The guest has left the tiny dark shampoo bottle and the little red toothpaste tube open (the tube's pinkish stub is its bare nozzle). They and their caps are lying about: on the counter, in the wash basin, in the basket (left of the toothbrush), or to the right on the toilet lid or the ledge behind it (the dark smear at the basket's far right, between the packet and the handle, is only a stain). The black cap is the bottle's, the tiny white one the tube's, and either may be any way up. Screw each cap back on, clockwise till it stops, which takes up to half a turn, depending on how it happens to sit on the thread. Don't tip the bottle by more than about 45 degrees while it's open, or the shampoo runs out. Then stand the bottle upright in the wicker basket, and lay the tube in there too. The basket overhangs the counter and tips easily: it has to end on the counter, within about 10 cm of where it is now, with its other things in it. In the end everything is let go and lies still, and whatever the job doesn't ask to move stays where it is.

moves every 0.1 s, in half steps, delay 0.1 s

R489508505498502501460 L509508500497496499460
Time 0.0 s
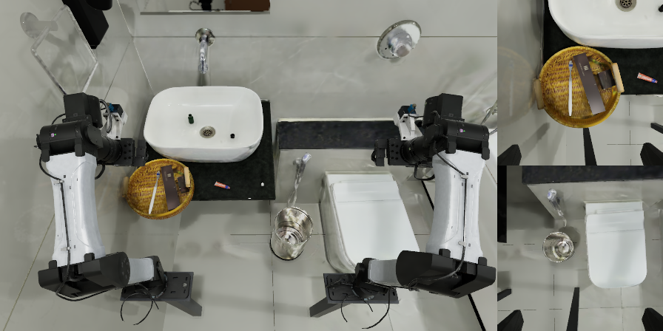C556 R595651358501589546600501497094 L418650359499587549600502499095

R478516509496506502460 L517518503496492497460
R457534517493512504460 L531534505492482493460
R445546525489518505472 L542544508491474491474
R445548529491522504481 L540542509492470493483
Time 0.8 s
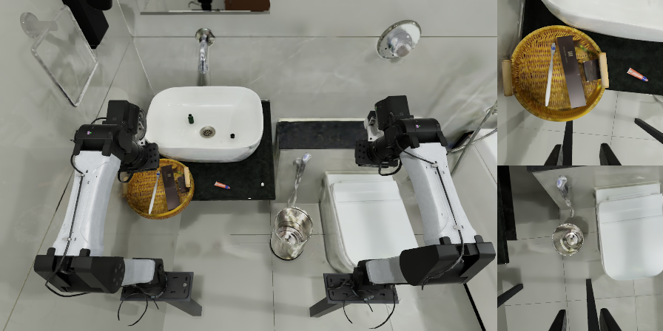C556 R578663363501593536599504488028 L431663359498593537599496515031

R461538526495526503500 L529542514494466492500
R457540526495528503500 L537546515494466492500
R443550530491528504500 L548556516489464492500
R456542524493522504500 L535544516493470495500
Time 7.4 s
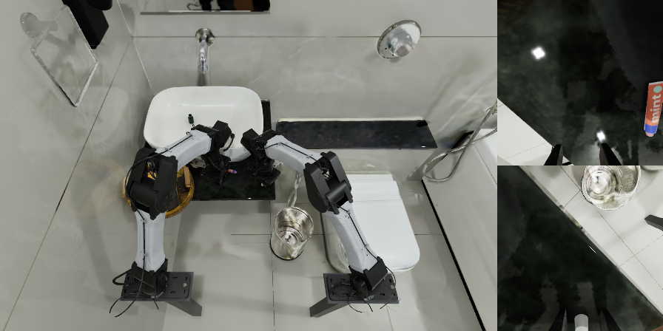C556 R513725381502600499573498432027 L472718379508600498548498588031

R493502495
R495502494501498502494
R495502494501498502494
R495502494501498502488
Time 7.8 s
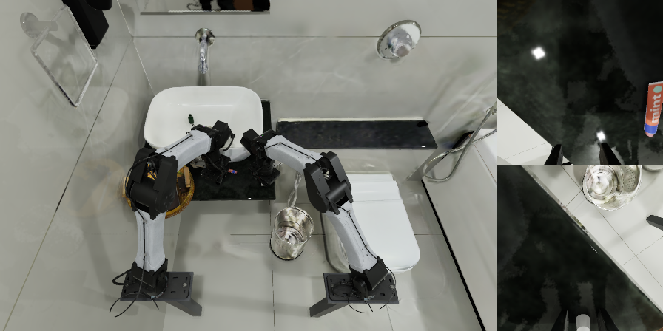C556 R513725381501600501573499432022 L472718379508600498548498588031

R495502494501498502488
R496502496500498500490
R499502498500500500493
R499502498500500500494
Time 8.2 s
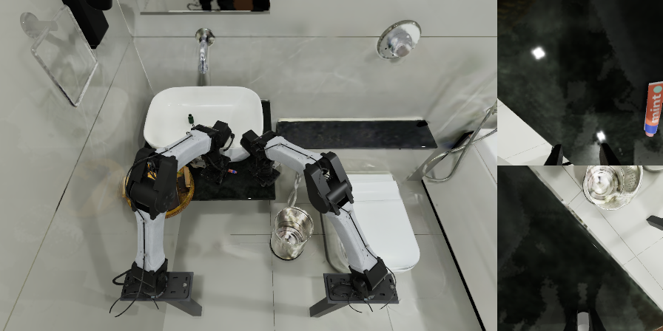C556 R513725380501600501574499432009 L472718379508600498548498588031

R500502500500500500495
R500502500500500500495
R500502500500500500504
hold
hold
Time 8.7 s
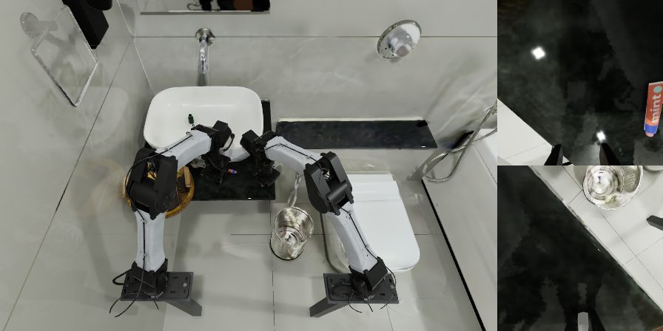C556 R513725380501600501574499432009 L472718379508600498548498588031

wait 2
R500500500
R500496500
R500498500500500500514
R500498500500500500506
hold
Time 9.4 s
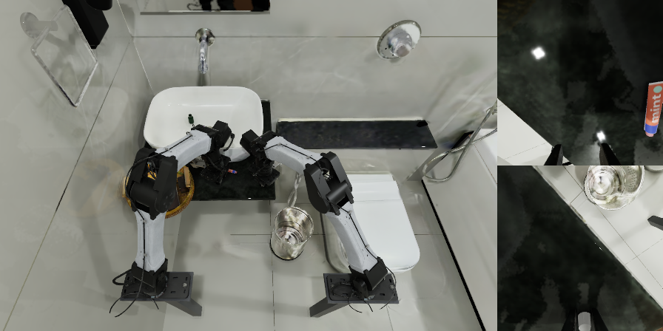C556 R512725381500600502574501432019 L472718379508600498548498588031

R504498496
R504498498
R504498498
R504498498
R500494496
R498490492
R498490492
R498490492
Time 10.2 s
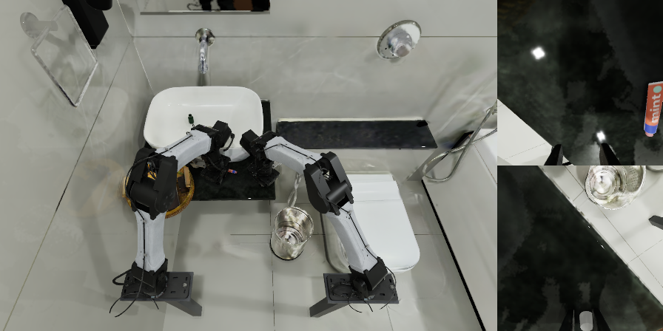C556 R511725380500600501574500432015 L472718379508600498548498588031

R501494497
R504498500
R505500502
R505502502
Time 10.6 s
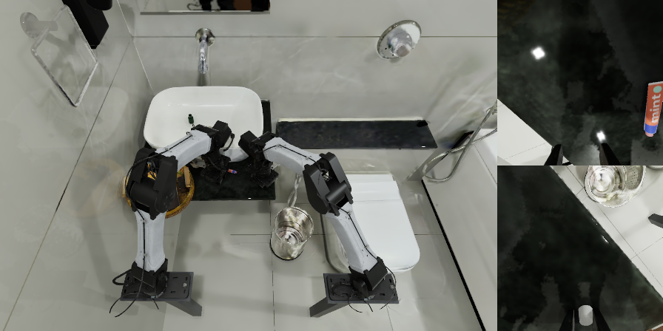C556 R511725379500600501574500433015 L472718379508600498548498588031

R505502502
R505502502
R505502502500502500494
R505502502500502500494
R502502504500500500493
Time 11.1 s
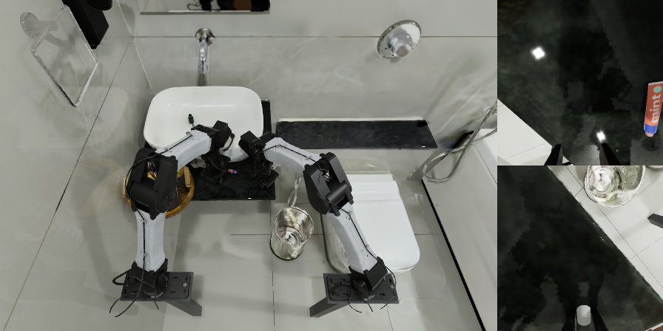C556 R511725379501600500574500433010 L472718379508600498548498588031

R501502506500500500494
R501502506500500500495
R501502506500500500495
R500502504500500500495
R500502504500500500504
R499502503
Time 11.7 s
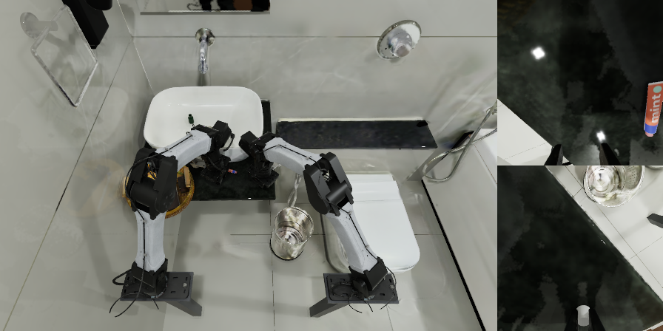C556 R511725379501600500574500433009 L472718379508600498548498588031

R497502504
hold
hold
hold
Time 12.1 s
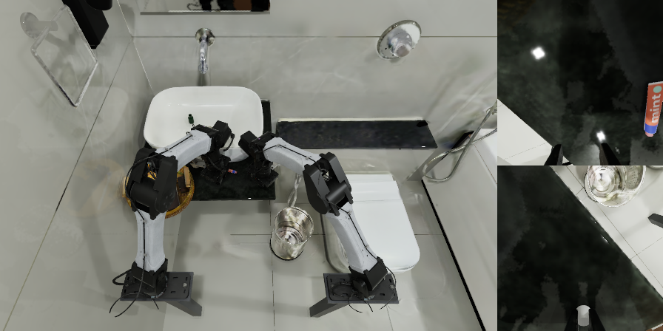C556 R511725379500600500574500433009 L472718379508600498548498588031

hold
R502490499 L499496498
R502480499502498499500 L501490497
R508464498509490500500 L505478493
R512452496513484500500 L507464488501500502500
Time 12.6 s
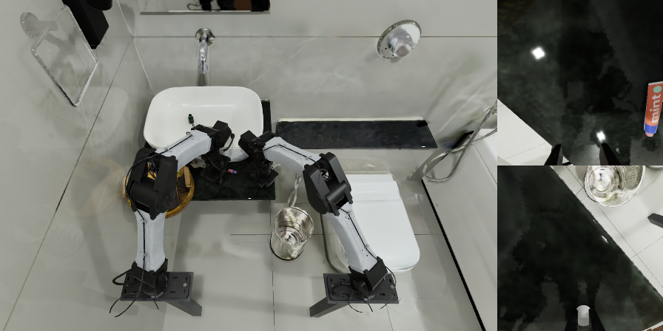C556 R511725379501600500574500433009 L472718379508600498548498588031

R521444497525472501500 L510446484504498503500
R523436502534464501500 L514428484509500505500
R522432509544458503500 L518418491514498506500
R514432520547456506500 L518420496518498509500
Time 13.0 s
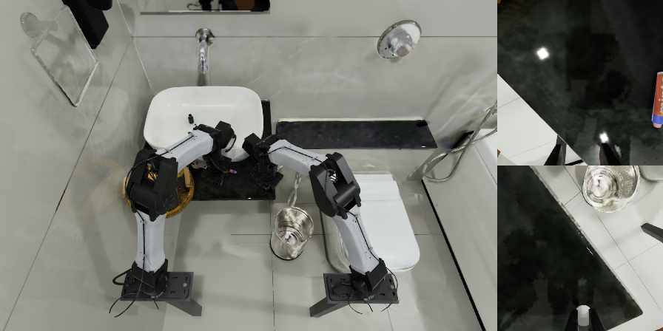C556 R516722375502600506583502444009 L474714376505600498548500587031

R512438521549454505500 L514438502520496513500
R512440523549454505500 L511454504520494517500
R511442522551452504500 L508468512523494520500
R511438522552452506500 L508472521526494521500
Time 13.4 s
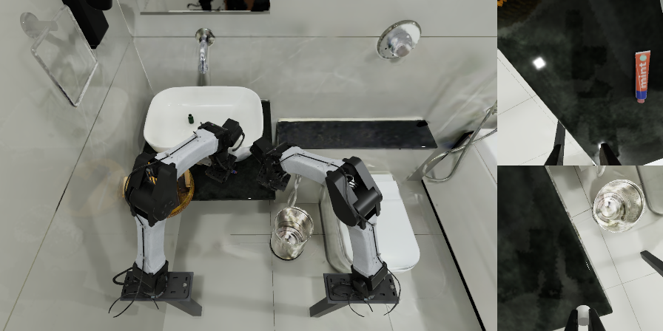C556 R521718373497597523594511467009 L477709375496600506549497587031

R509436522552452506500 L508476525529494522500
R508434525552452506500 L511480530530494521500
R511432526553454507500 L512486534530494521500
R513434522552454506500 L513492536531494523500
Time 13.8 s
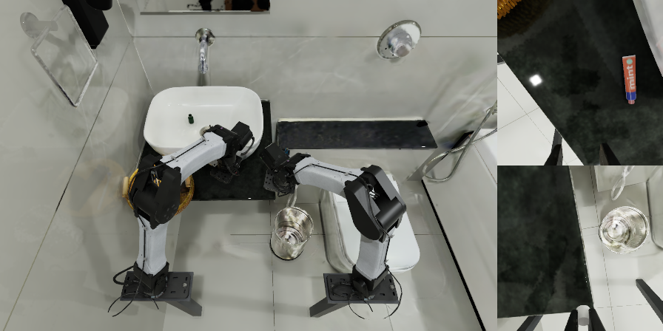C556 R524714371489592537598515492009 L478708377485597518549492587031

R519430524552454506500 L511502537529494523500
R519426524553454507500 L511508537529494523500
R519424520553452507500 L511512537529494523500
R520422514551452508500 L512510539529494523500
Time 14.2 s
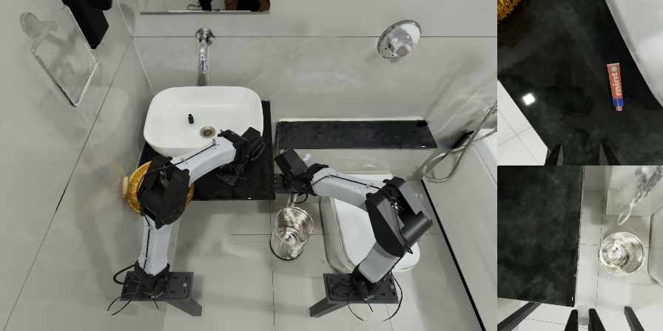C556 R530710371481586547598515512009 L480710380475593527549489586031

R517420512551450508500 L512510539532494524500
R517420512551450508500 L512508539532494524500
R517422507551448508500 L511508537532494524500
R515424504551448508500 L511506537532494524500
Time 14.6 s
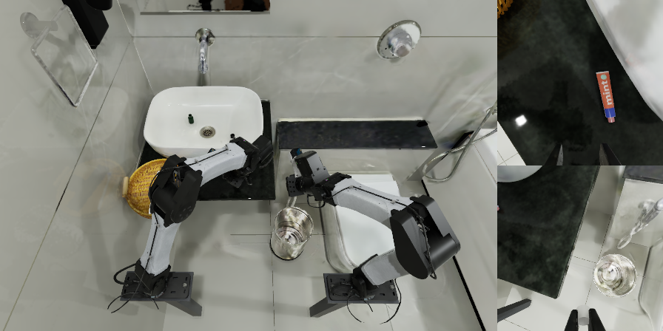C556 R536703371469577555593512534009 L481714383464586536550485585031

R516424501551446508500 L511506535532494524500
R514424497553444507500 L511506532530496525500
R512426496552444506500 L511506532529496523500
R510428493552444506500 L511506530529496523500
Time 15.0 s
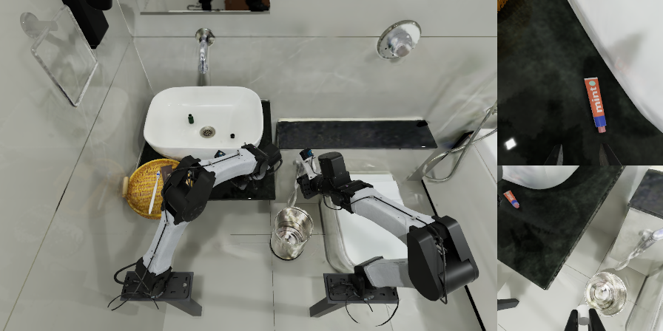C556 R543698370456568559583506555009 L483718387454576545551481584031

R504434494552442506500 L507502528526496521500
R503442492552442506500 L507498523525496519500
R497450490552442506500 L505494520520498514500
R495452489554442505500 L503492516515498513500
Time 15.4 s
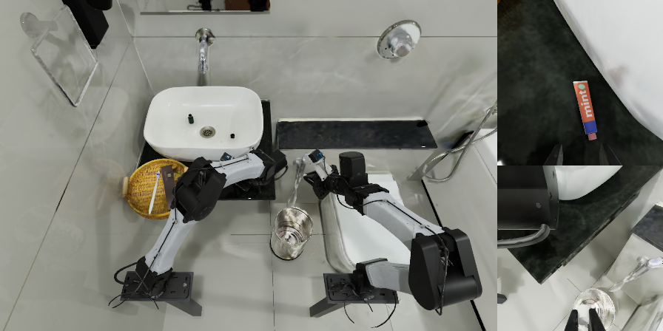C556 R547693369441556557567496574009 L484720390447567552551477583031

R494454487554442505500 L501490511512500510500
R494458487554442505500 L502492508508500507500
R496464487551444504500 L500492504505500506500
R495464485548446503500 L502494504504500507500
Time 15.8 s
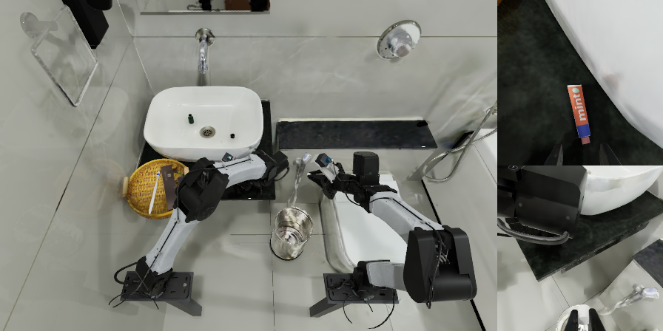C556 R549692369429548552552485584009 L484719390446565553551476582031

R494462487542454504500 L502494504503500505500
R495456489542456504500 L501496502
R498458487542456504500
R498464487536462505500
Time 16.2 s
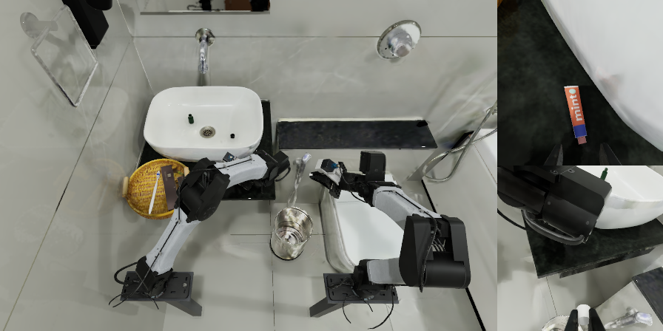C556 R551690369420541544535472589009 L485719391445564554552475582031

R497470484531468505500
R492472484523476506500
R493474486519484506500
R493474490514488506500
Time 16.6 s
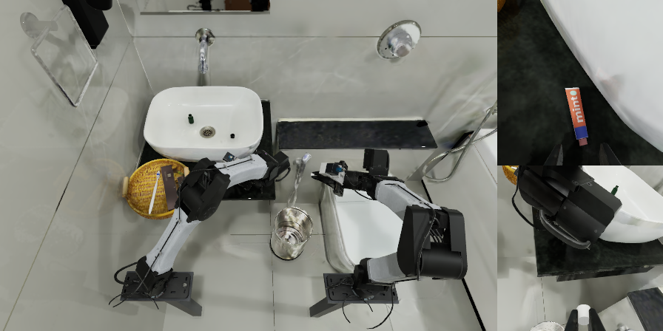C556 R551689368416537539526464590009 L484718391444563554552476582031

R495476494512492505500
R496476496509494505500
R496476496509494505500
R496478497507496505500
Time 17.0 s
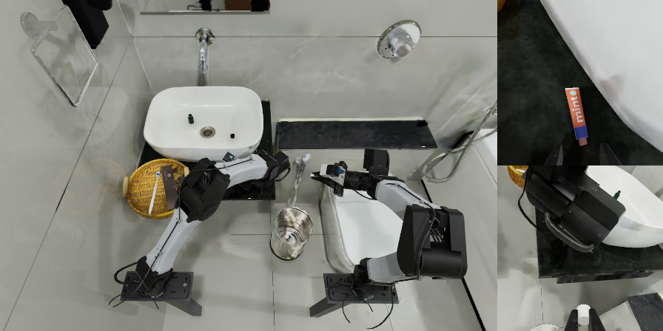C556 R550688367414535537524462590009 L484718391444563554552476582031

R498484496506498504500
R499488498
R500490500
R500496500
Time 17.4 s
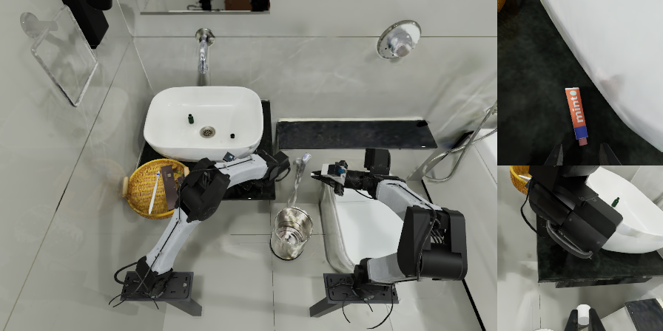C556 R550686367413533537523461589009 L484718391444563554552476582031

hold
hold
hold
R499504498
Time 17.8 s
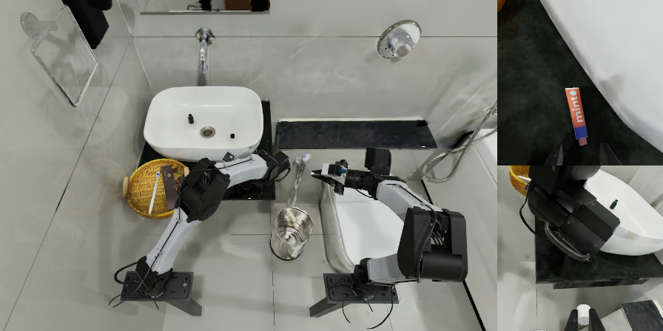C556 R550686367413533538523460588009 L484718391444563554552476582031

R499504498
R499506498
R499506498
R499504498
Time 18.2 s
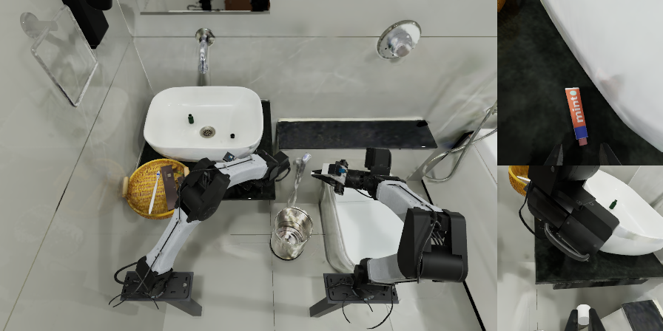C556 R550686367413532538524460589009 L484718391444563554552476582030

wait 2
L497504504
L493510508
L490518516
L485524519500502500500
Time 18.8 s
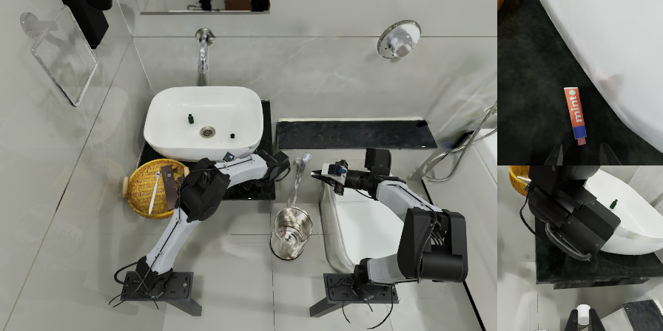C556 R550686367413532538524460589009 L485719391445563555552475582030

L482528518
L478524515
L480522514
L482522513
